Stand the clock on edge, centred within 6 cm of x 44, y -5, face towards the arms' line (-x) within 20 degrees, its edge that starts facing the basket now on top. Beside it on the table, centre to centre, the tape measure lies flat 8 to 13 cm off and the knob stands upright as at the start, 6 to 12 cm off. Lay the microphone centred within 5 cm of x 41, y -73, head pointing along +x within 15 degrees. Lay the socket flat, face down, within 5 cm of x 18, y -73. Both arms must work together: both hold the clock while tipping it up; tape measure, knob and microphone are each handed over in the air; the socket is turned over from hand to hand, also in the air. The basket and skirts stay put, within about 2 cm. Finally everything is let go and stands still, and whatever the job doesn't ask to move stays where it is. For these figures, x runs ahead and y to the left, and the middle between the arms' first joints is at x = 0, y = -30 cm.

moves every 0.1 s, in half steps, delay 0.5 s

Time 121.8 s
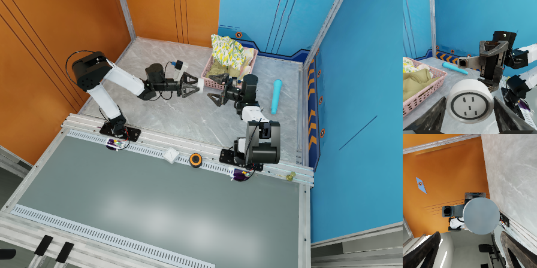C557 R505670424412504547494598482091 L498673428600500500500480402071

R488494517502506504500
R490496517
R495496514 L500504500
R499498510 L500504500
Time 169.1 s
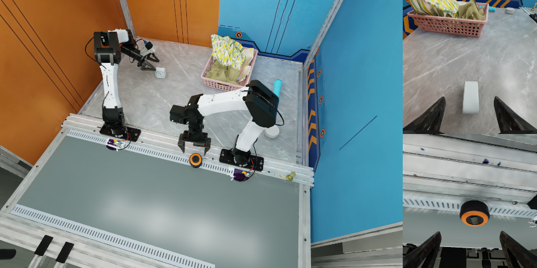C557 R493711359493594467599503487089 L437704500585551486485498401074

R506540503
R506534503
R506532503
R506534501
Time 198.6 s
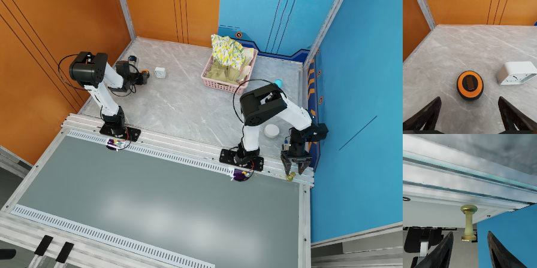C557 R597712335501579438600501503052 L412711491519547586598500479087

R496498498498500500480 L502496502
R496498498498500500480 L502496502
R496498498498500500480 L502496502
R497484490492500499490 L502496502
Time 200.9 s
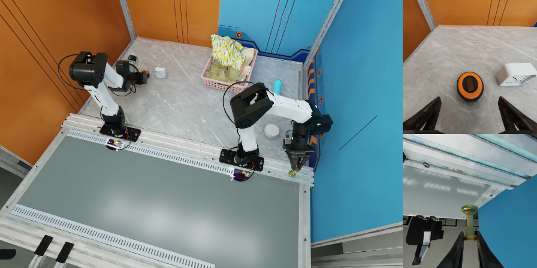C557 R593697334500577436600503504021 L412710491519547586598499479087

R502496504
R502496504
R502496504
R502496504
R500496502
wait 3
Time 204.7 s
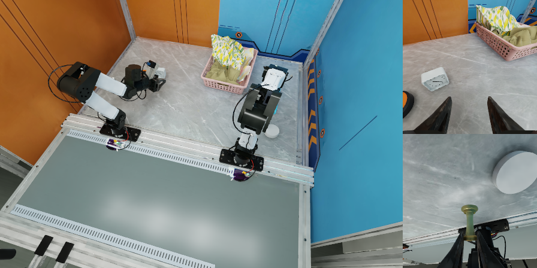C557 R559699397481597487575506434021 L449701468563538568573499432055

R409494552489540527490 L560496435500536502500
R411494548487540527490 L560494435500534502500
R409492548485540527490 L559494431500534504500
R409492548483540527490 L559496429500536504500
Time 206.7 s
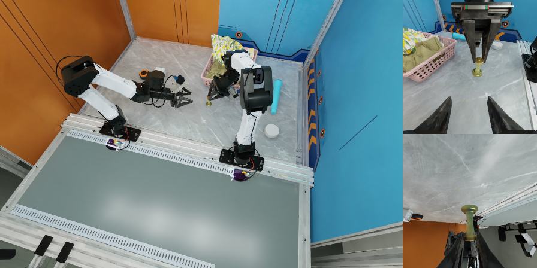C557 R508692424441580491515500401021 L489693428593535512513499401055

R487504511499502508490 L504506502502500500500
R491508507497500506490 L500508498500500502500
R495512506496500504490 L498510496498502504500
R498512504 L498512496
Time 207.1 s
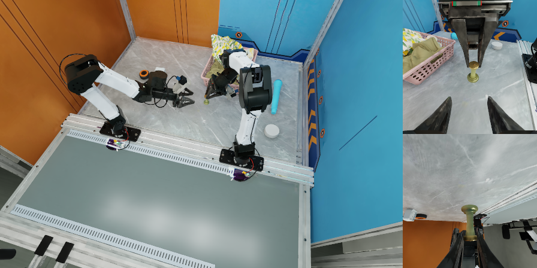C557 R506692426439579492512499401021 L491694428593535512513499401055

R497508506 L498512498
R495506506 L498512498
R495504506 L498512498
R495504506 L498512496
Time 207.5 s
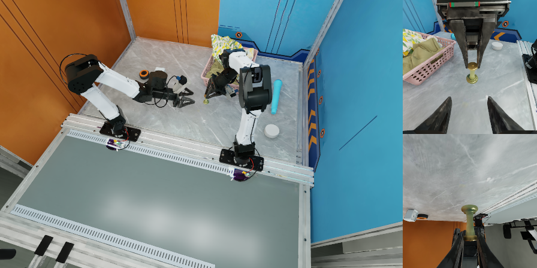C557 R506692427439579492511499401021 L491694428593535512513499401055

R495506506 L498512496
R495504506 L498512498
R495504506 L498512498
R495504506 L498512498
R495504506 L498512496
R495504506 L498512498
R495504506 L498512498
R495502506 L498512498
R495500506 L498512496
R496498504 L498512498
R498498504 L498510498
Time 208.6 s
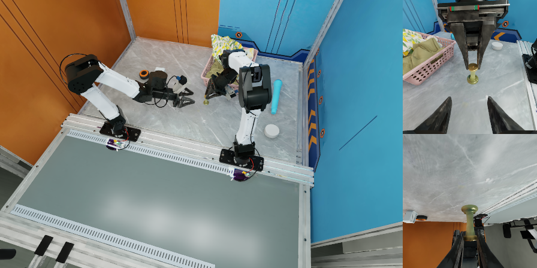C557 R506693426440579491511497401021 L491694428593535512513499401055

L498512498
L498510498
L498510498
L498510498
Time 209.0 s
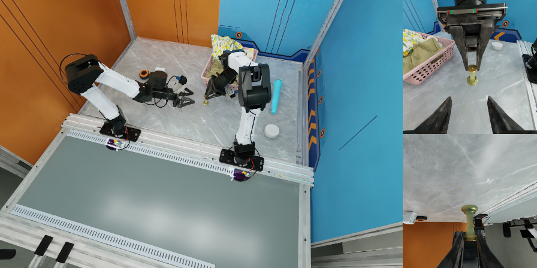C557 R505693427439579491511497401021 L491694428593535512513499401055

L498510496
L509516495
L521522494497502506500
L541524496
L556512501
L546500506
L541494510503496492500
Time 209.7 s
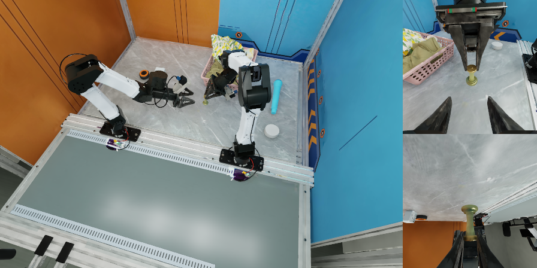C557 R505693427438578491511497401021 L491694428593536512513499401055

L537496511503496492500
L535498509503498494500
L531498509503498494500
L527494509503496494500
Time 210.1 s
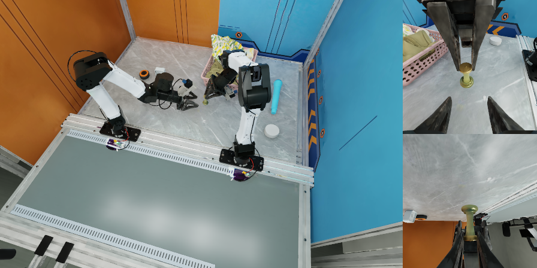C557 R505693427438578491511497401021 L497699426591541508510497401055

L526498506503496494500
L520498506503496494500
L518498506503496494500
L519498508503496494500
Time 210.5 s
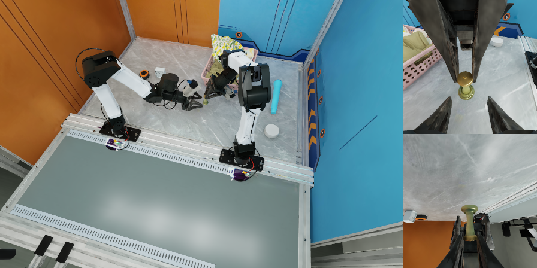C557 R505693427438578491511497401021 L502700427591540508510497401055

L517496508
L513494507
L507488507501498494500
L505484509503496494500
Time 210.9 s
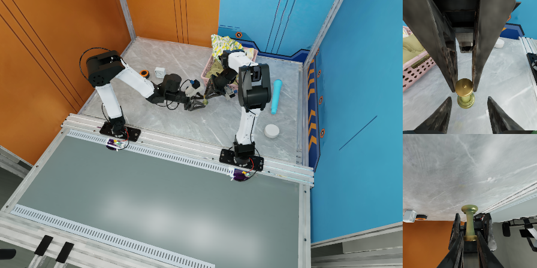C557 R505693427438578491511497401021 L504701427591540508510498401055

L505486509503496494500
L505486509503496494500
L505486509503496494500
L505486509503498494500
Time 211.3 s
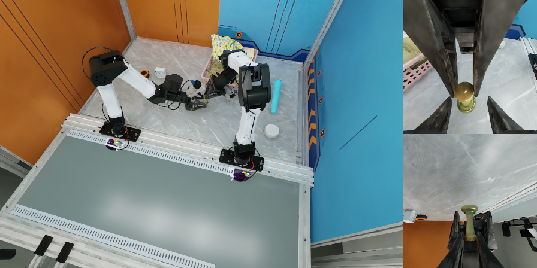C557 R505693427438578491511497401021 L506701428592539509510498401055

L505486507503498494500
L505486507503498494500
L505486507503498494500
L505486507503498494500
L505486507503498494500
L505486507503498494500
L505488507503498494500
L505488507503496494500
L504490504
L502494504
L502496504
L502496504
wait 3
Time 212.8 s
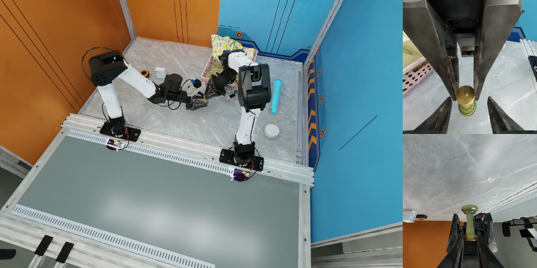C557 R505693427438578491511497401021 L506700428592537510511498401055

hold
hold
hold
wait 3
L500502498500502502460
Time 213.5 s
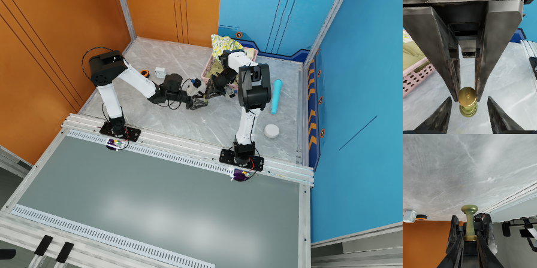C557 R505693427438578491511497401021 L506699428593536511512499401055

L500502498500502502460
L498502498500502502464
L498504498500502502484
L498504496498502502486
L498504496498502502487
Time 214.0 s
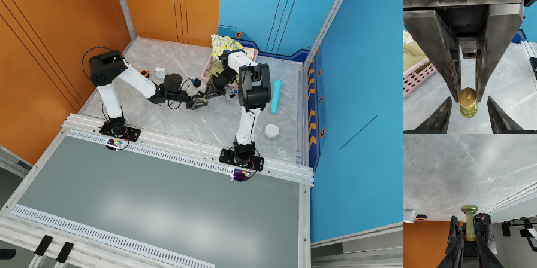C557 R505693427438578491511497401021 L506699429593536511512499401036

L498504496498502502487
L498504496
L498504496
L498504496
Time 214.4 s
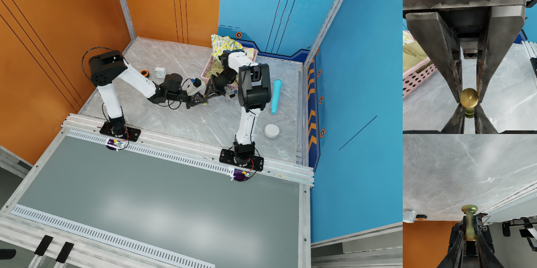C557 R505693427438578491511497401021 L506699429593536511512498401014

L498504496
L498504496
L498504496
L498504496
L498504496
L498504496
L498504496
L498504496
L498504498
L498504498
R500500500502500500532
R500500500502500500532
R500500500500500500527
L502494504
R501500494 L503492508504496496490
R501500494 L503490508504496496490
R501500494 L503490508504496496490
R520500496498500496500 L485494509504496496490
R539498496499500492500 L467496509504494498490
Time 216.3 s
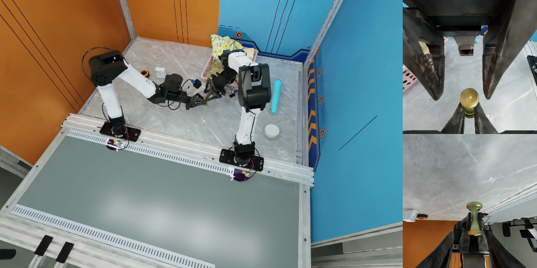C557 R505693428438578492511498401051 L506700427592538508510496401014

R556484499503504492500 L443500529504486496490
R566472498505506494500 L429498548507478495490
R559470495507504495500 L439494553507476493490
R541470490509502495500 L448494561509474491490
R528470484509500495500 L455494570509470491490
R524468484511502495500 L450498584509464491490
R519474488509502495500 L461494569509470491490
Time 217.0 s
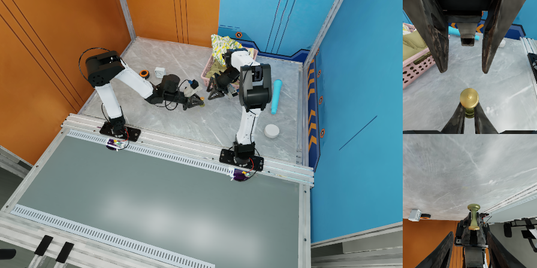C557 R511691430438578495508500400051 L499703430591541512515496401014

R515482489507502495500 L461494571509468493490
R511490489 L461496577509466493490
R509494489 L452502588509462495490
R509494489 L459504571506468497490
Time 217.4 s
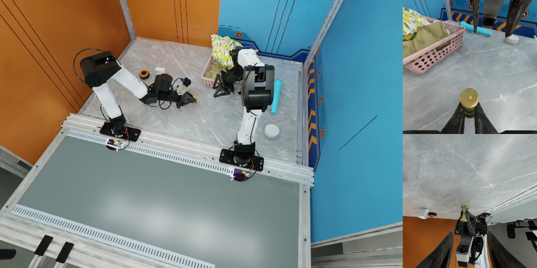C557 R515688430438578499506503400051 L491705438588541522526496404014

R507490489502500496500 L459502571508468497490
R505488490502500498500 L461496575509468495490
R503486490502500500500 L453496592509462495490
R501486490 L461492577509468495490
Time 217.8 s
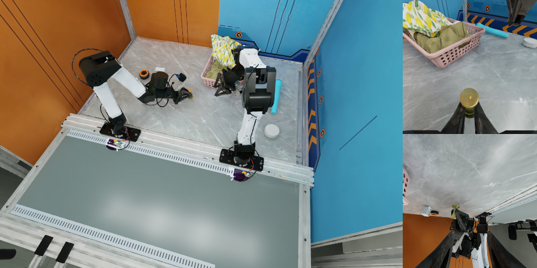C557 R516687430438578501505505400051 L485705449585539536540497408014

R501486490 L461490575511468495490
R503486490 L461488579511466493490
R503486490 L451490592511462495490
R501486490 L461488577511468495490
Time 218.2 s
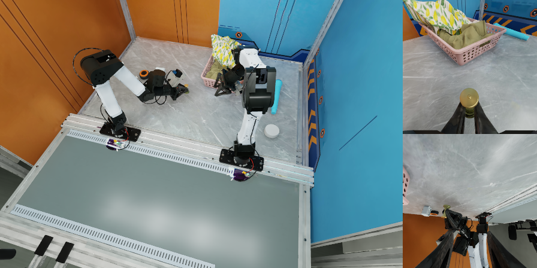C557 R516687430438578501505505400051 L479707459579540547552497415014

R503486490 L461486577513468493490
R503486490 L459490578513466493490
R503486490 L452496586513464495490
R503486490 L459490575513468495490
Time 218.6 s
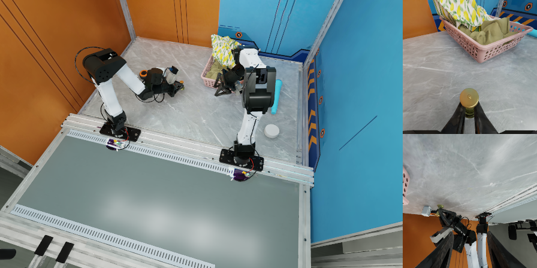C557 R516687430438578501505505400051 L472710468571541558564497423014

R503486490 L466492563513472495490
R503488492 L473494554513476495490
R501490494 L471500550513478495490
R500496496 L474496544513480495490
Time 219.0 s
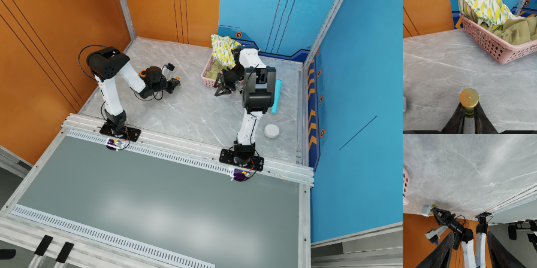C557 R516687430438578501505505400051 L466713478562541567574498433014

L483494533513484495490
L489490527513488495490
L492492521513490495490
L492494519513490495490
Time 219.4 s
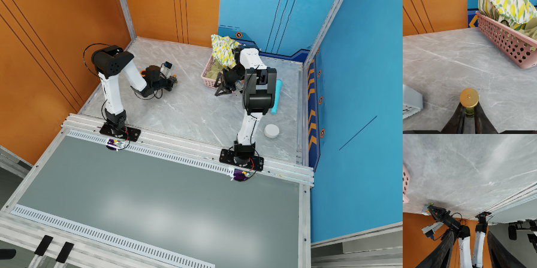C557 R516685429438578502505506400051 L462715484555541572580498440014

L490498519512490497490
L491504515510492497490
L489504513508492499490
L487502511506492501490
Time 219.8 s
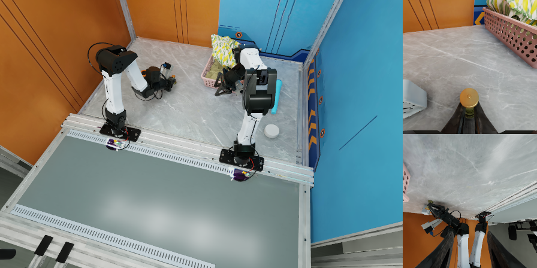C557 R516685429438578502505506400051 L461718486553541574582498442014

L489502509504492502490
L489502507502492502490
L489502507502492502490
L489502507502492502490
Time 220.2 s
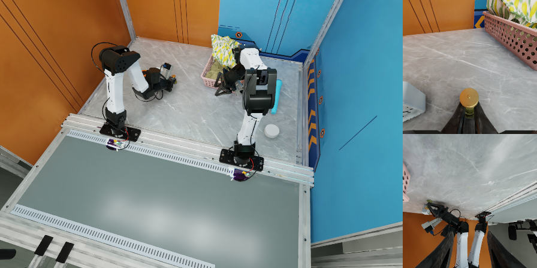C557 R516685429438578502505506400051 L461718487554537576582498443014

L489502507502492502490
L489502507502492502490
L491502507502494502490
L493502505
L496502504
hold
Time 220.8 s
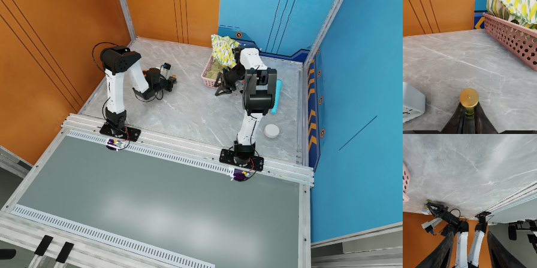C557 R516685429438578502505506400051 L461718487554537576582498443014

hold
L498502502502500500540
L498500502502500500540
L498500502502500500530
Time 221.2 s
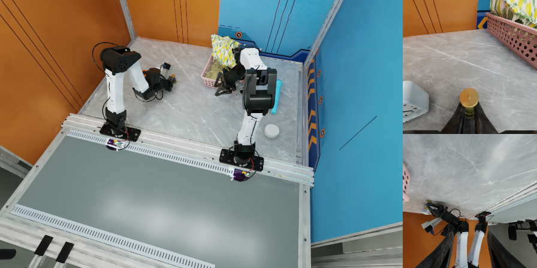C557 R516685429438578502505506400051 L460718488552537577583499445014

hold
L488502481498500504500
L475504462493500505500
L461490442493500505500
L460472436
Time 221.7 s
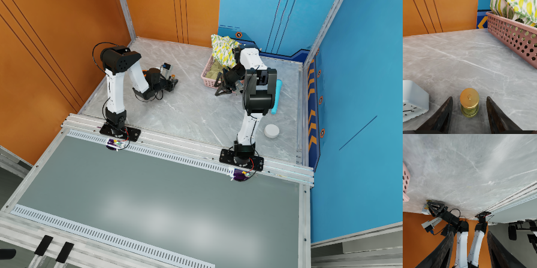C557 R516685429438578502505506400051 L460718488552537577583499445053

L465462443
L474474455
L476492460496500504500
L477504462493500505500
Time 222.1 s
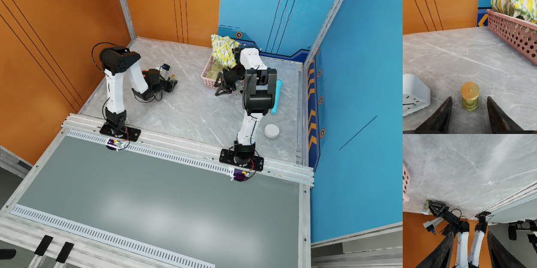C557 R516685429438578502505506400051 L457719484551540577584499445054

L479506462493500505500
L485504468495502506500
L490508477496502504500
L492512481496502504500
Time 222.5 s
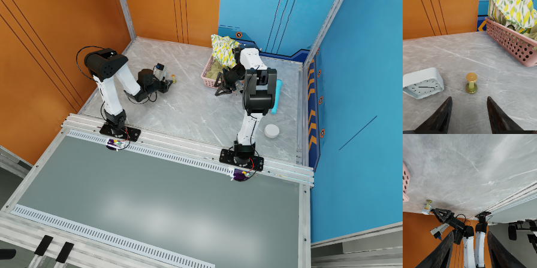C557 R516685429438578502505506400051 L452711478551537578584499446054

L497502492498502502500
L500486498502500498500
L502486498
L504486498
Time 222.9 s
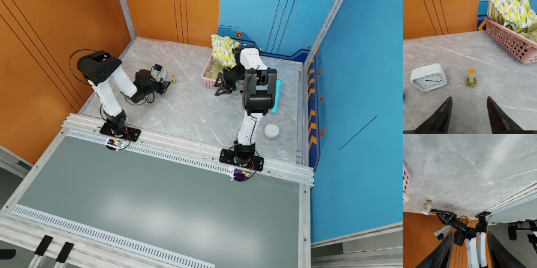C557 R516685429438578502505506400051 L451709475550537578584500446054

L502492498
L502492498
L502492498
L502492498
